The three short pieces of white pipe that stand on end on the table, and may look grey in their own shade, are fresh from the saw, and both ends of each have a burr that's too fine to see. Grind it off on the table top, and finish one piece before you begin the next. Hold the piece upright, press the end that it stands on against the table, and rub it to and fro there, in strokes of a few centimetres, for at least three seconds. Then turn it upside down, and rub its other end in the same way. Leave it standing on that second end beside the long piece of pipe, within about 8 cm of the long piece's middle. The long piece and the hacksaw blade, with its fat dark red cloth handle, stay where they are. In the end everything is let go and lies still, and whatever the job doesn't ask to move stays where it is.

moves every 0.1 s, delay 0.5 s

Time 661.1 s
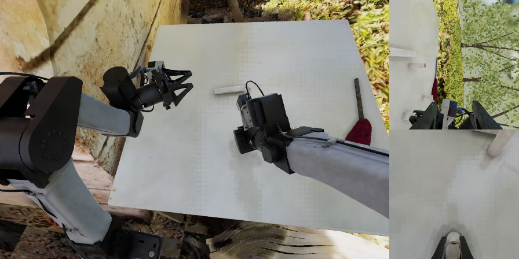C560 R527633320483581556595499530018 L492597348592501539499400503045

R476505486496492504504 L509501499
R476505486496492503500 L512501498
R475505485496492503490 L515501498
R478490487496495511490 L514501498
R482475488495498518504 L513501498
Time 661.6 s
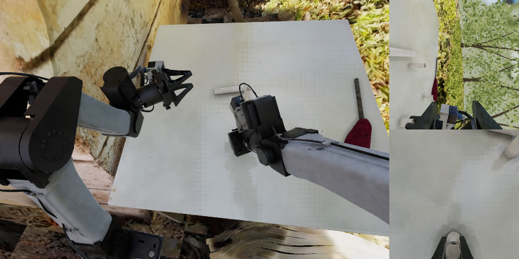C560 R522633318479581554594501535018 L492597348592501539499400503045

R484472490495499519500 L510501498
R486461499498502524490 L511501498
R488453506500505527490 L512501498
R490448510500507530504 L514501497
R490446512500507532500 L514501497
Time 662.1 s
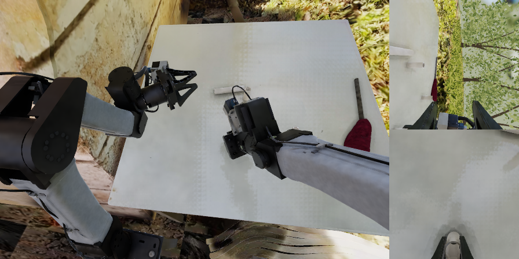C560 R518633316475582551592503539018 L495597348592501539499400503045

R490447514500506533490 L514501497
R491447516501506533490 L514501498
R491447519502506533504 L514502498
R492448519502506533500 L514502498
R494451520501505533490 L513502498
